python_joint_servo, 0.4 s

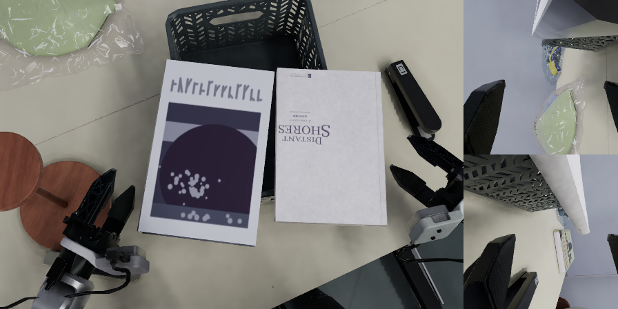R joints 19 -30 -40 -12 -20 -45 32, 225 -257 133, 90 37 -21, 29 -19 94, 67. L joints -23 52 -11 10 29 -44 -4, 340 120 140, 65 -76 -4, -17 -10 -98, 69. Camera 151 37 833, 24 -10 -97, -39 -92 0
right.servo_j([0.340, -0.527, -0.695, -0.203, -0.353, -0.781, 0.551])
right.gripper.move(0.067)
left.servo_j([-0.405, 0.902, -0.199, 0.182, 0.500, -0.767, -0.067])
left.gripper.move(0.069)

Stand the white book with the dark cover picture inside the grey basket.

right.servo_j([0.255, -0.423, -0.795, -0.105, -0.644, -1.054, 0.311])
left.servo_j([-0.705, 0.862, -0.282, 0.598, 0.816, -1.143, 0.202])
left.gripper.move(0.068)
